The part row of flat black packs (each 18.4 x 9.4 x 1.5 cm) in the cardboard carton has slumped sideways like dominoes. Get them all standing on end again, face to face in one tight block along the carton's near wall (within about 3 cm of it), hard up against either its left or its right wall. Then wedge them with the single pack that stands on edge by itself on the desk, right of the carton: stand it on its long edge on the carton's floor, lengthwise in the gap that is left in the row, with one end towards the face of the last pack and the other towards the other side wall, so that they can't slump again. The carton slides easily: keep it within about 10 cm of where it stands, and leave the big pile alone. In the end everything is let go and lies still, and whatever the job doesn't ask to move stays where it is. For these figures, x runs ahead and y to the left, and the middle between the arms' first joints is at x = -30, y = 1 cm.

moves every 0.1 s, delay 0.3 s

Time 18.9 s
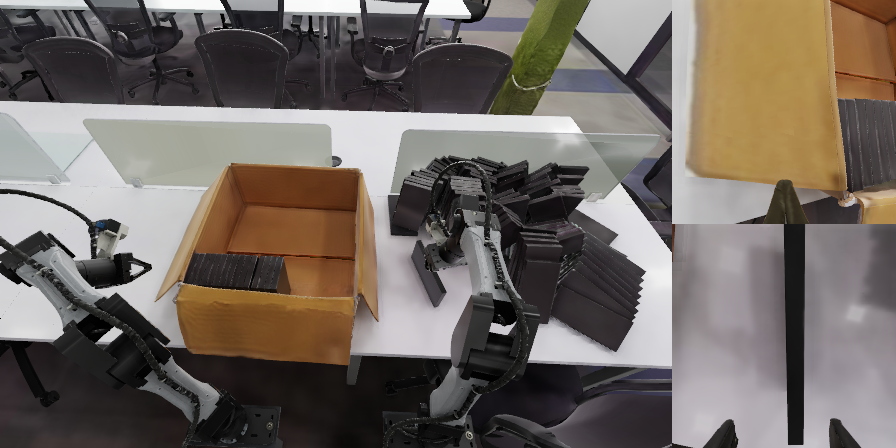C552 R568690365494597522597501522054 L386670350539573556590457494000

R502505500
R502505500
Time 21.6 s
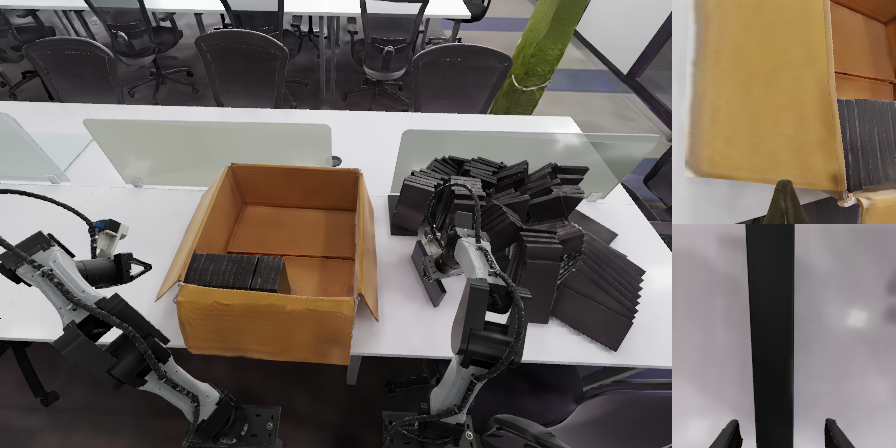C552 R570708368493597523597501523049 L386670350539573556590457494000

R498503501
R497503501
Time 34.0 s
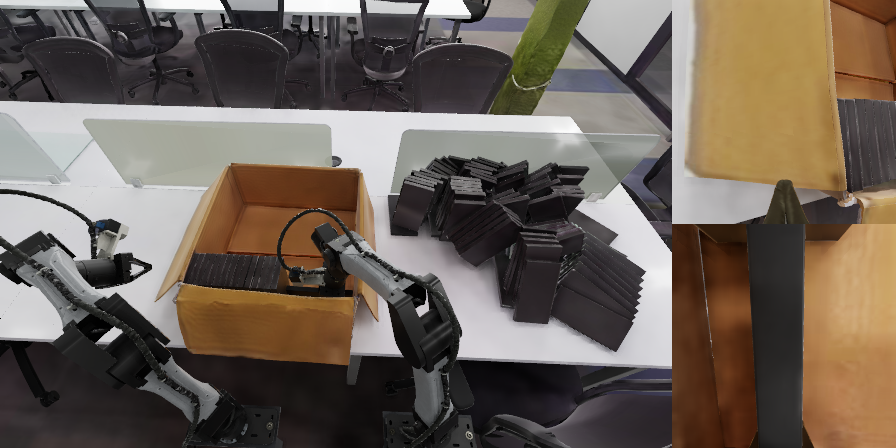C552 R492707350477597500508502600015 L386670350539573556590457494000

R499500501500500500528
R499500501500500500528
R499500501500500500522
hold
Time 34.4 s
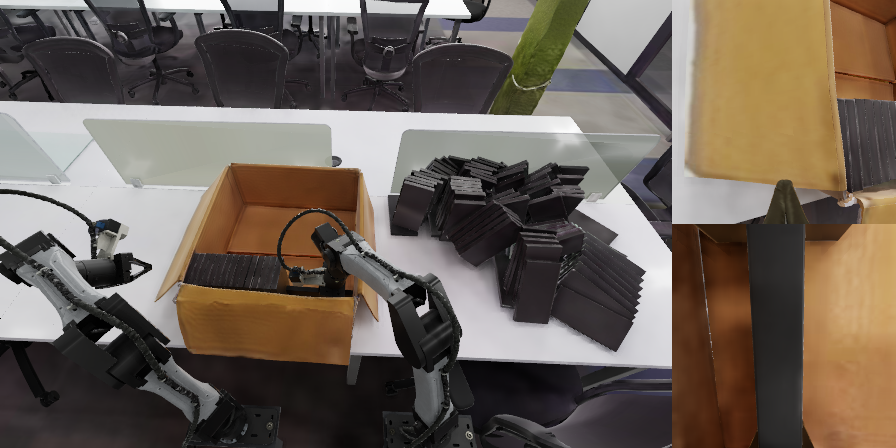C552 R492707350477597500508502600019 L386670350539573556590457494000

hold
hold
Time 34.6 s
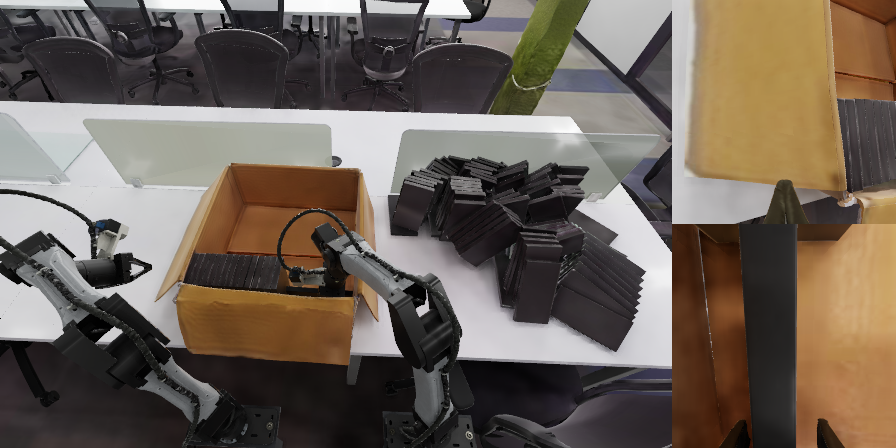C552 R492707350477597500508502600041 L386670350539573556590457494000

R499478501
R499456501
R499438501
R502432497
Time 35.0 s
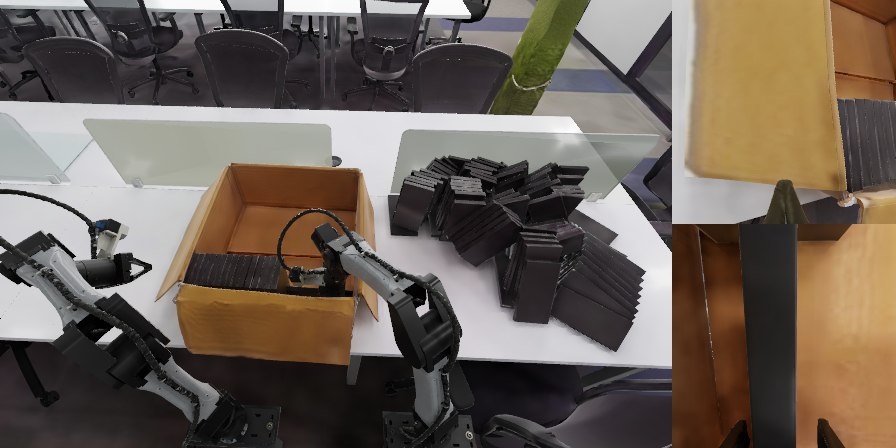C552 R492706350477597500508502600041 L386670350539573556590457494000

R507435490499500498500
R509440487500500497500
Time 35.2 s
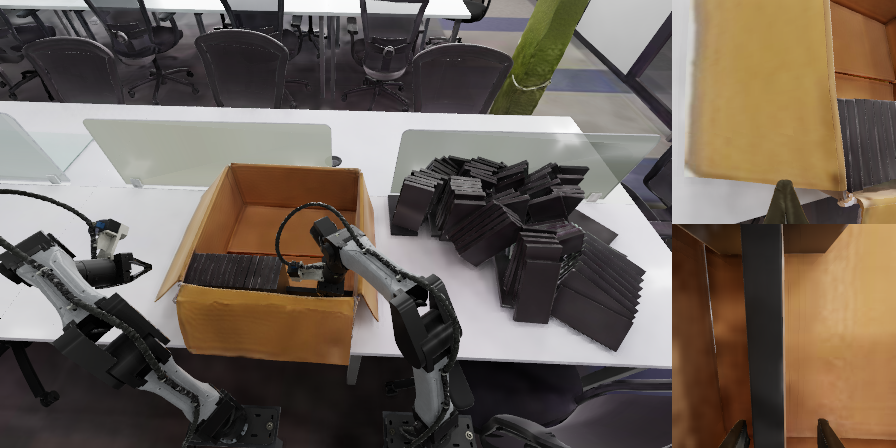C552 R490697353475597503508499600041 L386670350539573556590457494000

R510447486504500496500
R508450487509500495500
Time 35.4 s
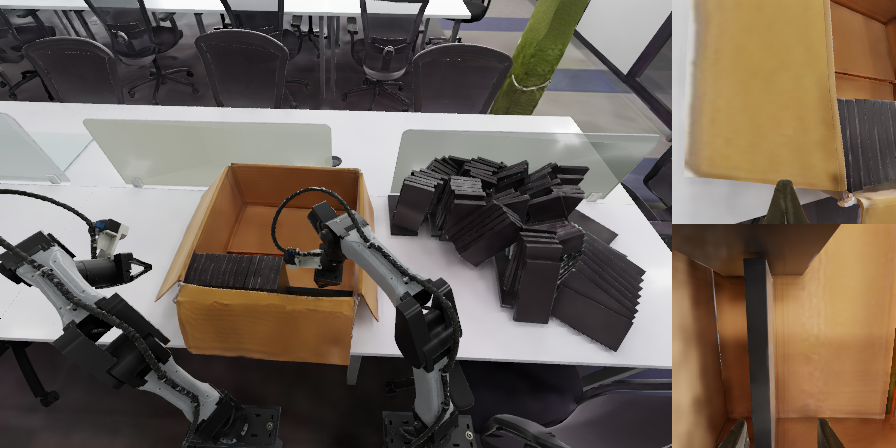C552 R489684355473596506508496600041 L386670350539573556590457494000

R507455490512501496500
R507456493515501497500
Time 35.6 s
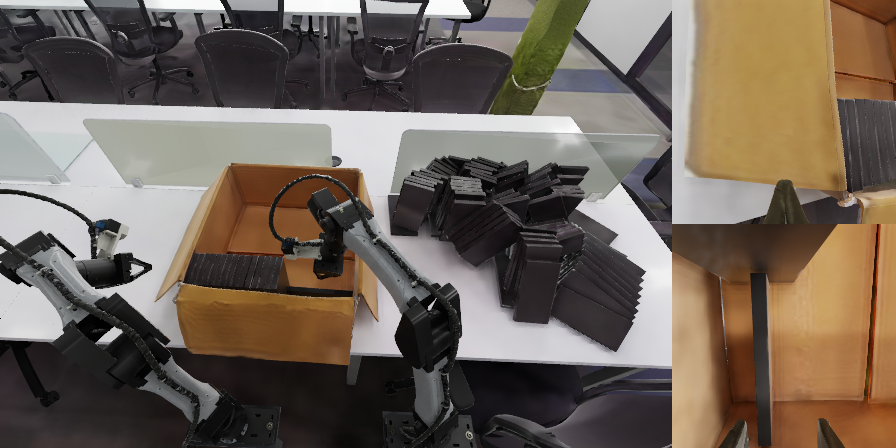C552 R489675354474596509507493599041 L386670350539573556590457494000

R507465497513502498500
R506473499511502499500
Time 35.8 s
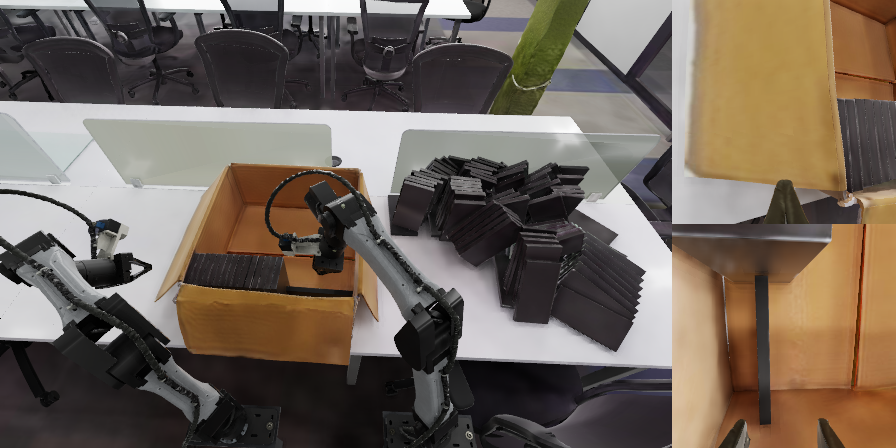C552 R489668352476596514506487599041 L386670350539573556590457494000

R505485500507502499500
R503491501504502499500
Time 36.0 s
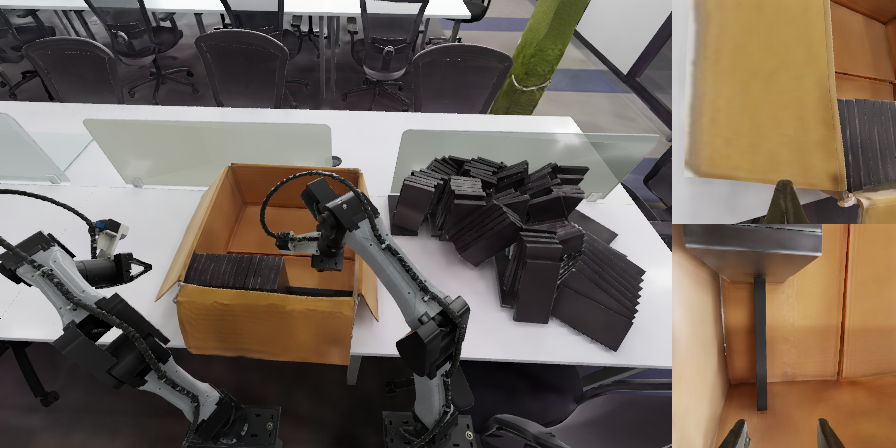C552 R490662351477595521505480598041 L386670350539573556590457494000

R502494501
R501494501
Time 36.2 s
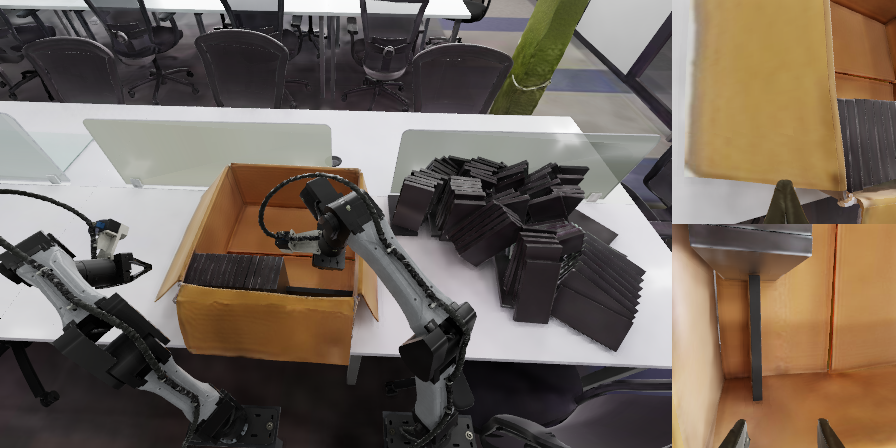C552 R491660351478594524506476597041 L386670350539573556590457494000

R500495500
R500495500
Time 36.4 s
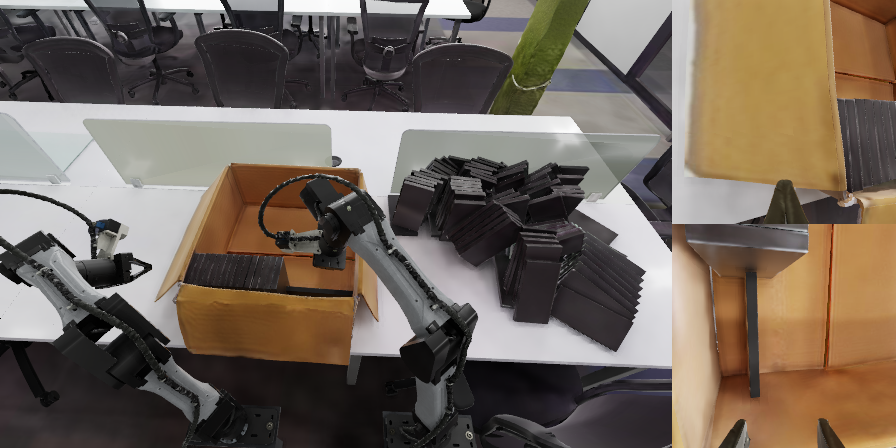C552 R491660351479594525506476597041 L386670350539573556590457494000

R499496500
R500496500
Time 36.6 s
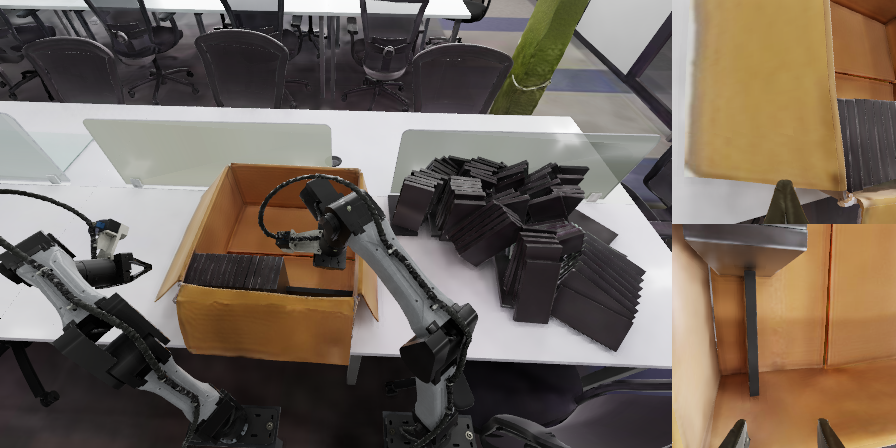C552 R491660351479594525506475597041 L386670350539573556590457494000

R500496500
R500497500
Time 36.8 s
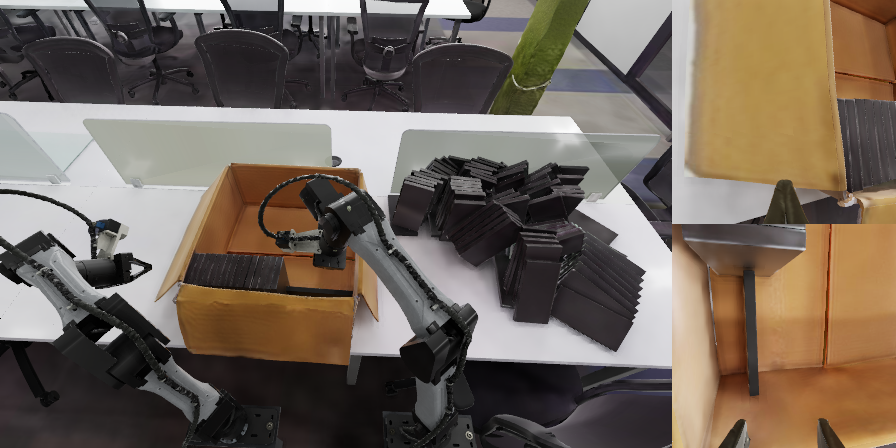C552 R491659351479594526506475597041 L386670350539573556590457494000

R500498500
hold
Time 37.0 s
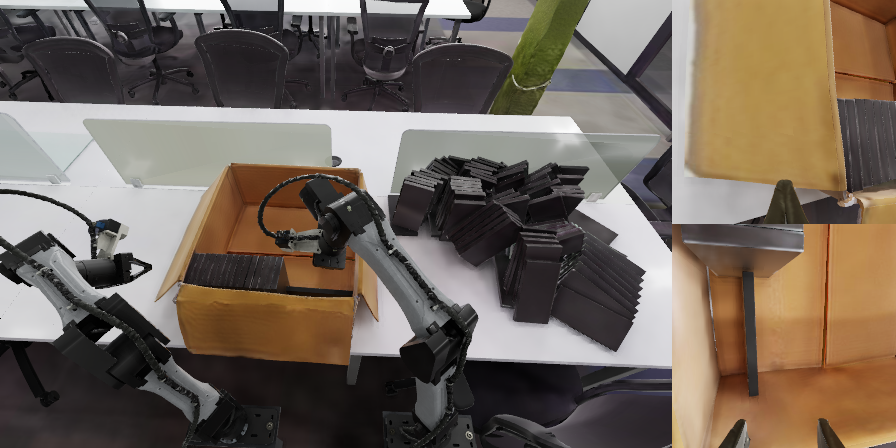C552 R491659352479594526507475597041 L386670350539573556590457494000

hold
hold
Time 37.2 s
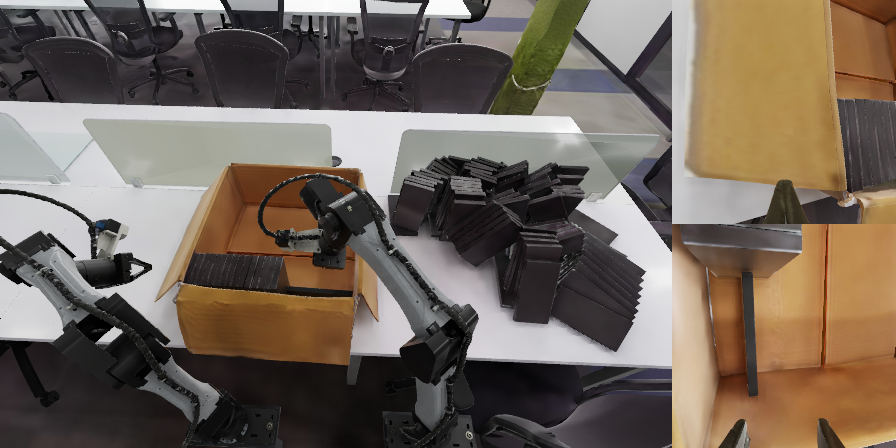C552 R491658352479594527507474596041 L386670350539573556590457494000

hold
hold
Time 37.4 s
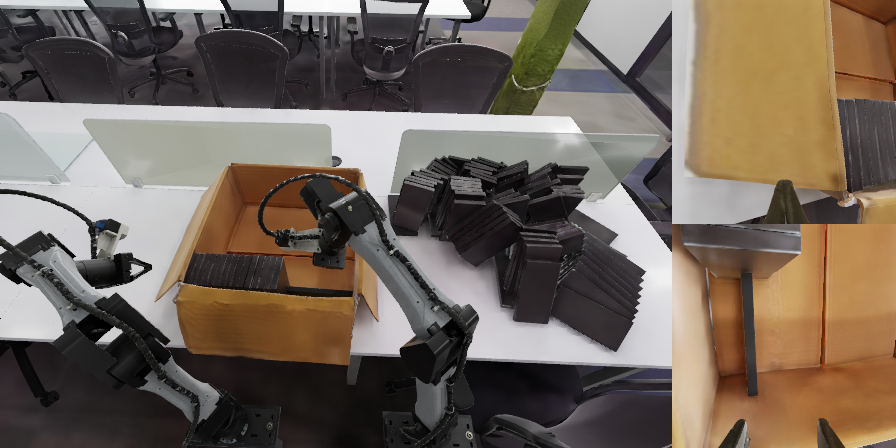C552 R491658352478594527507474596041 L386670350539573556590457494000

hold
hold
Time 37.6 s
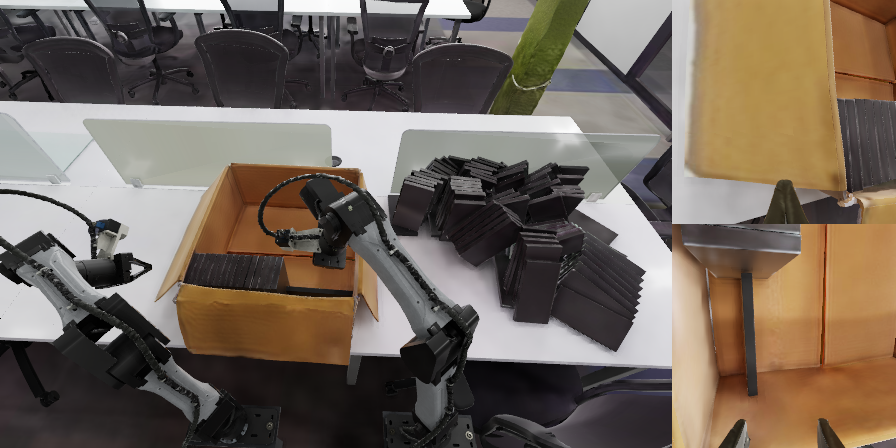C552 R491658352478594527507474596041 L386670350539573556590457494000

hold
hold
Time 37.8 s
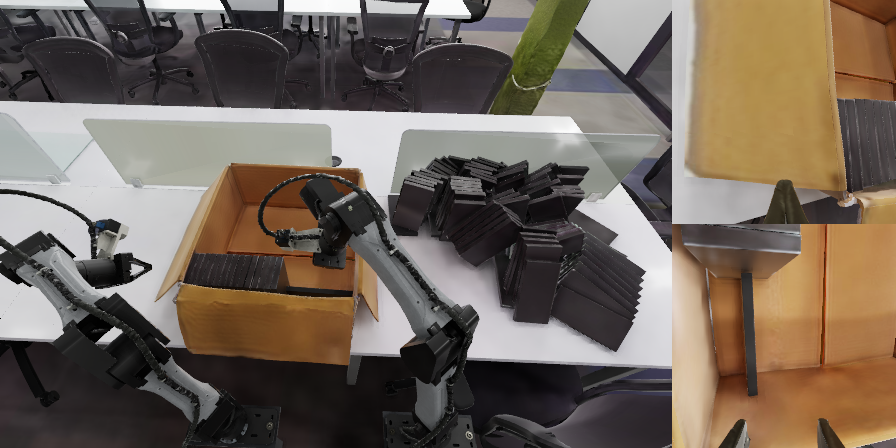C552 R491658352478594527507474596041 L386670350539573556590457494000

hold
hold
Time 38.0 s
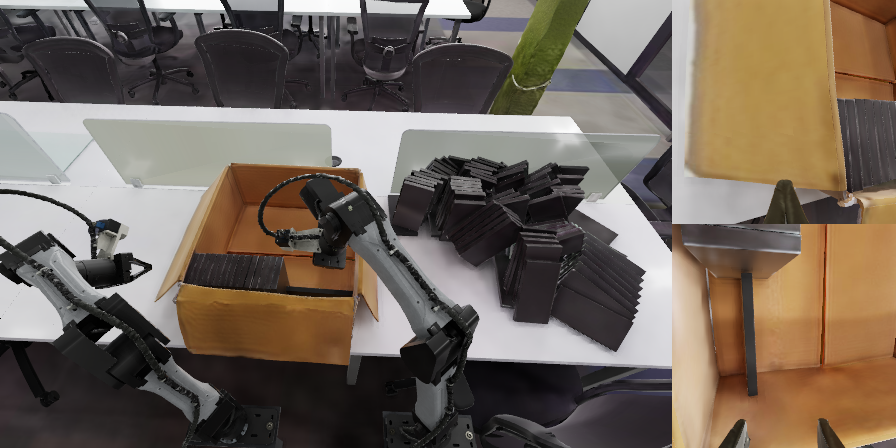C552 R491658352478594527507474596041 L386670350539573556590457494000

hold
hold
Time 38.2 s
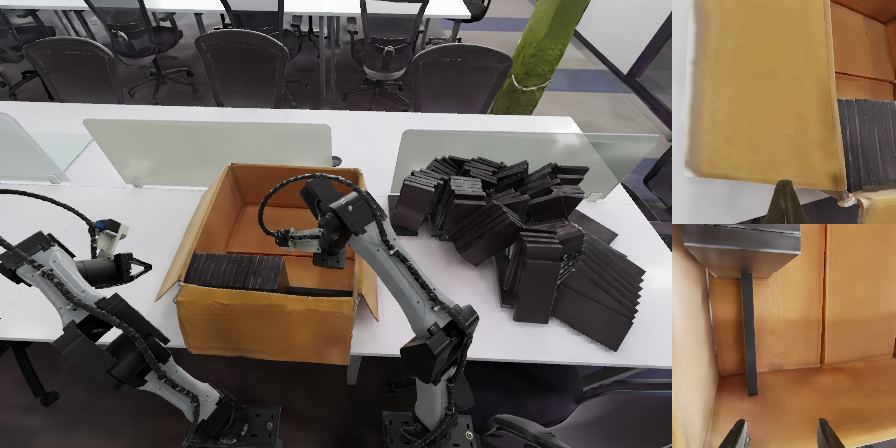C552 R491658352478594527507474596041 L386670350539573556590457494000

hold
hold
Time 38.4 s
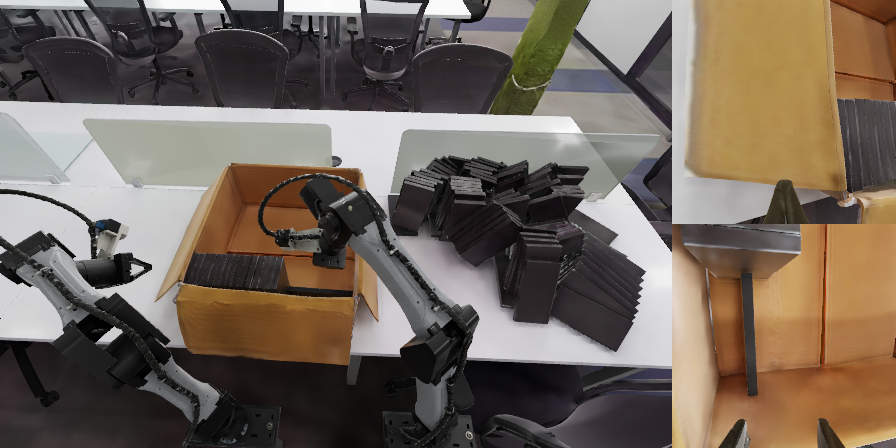C552 R491658352478594527507474596041 L386670350539573556590457494000

done
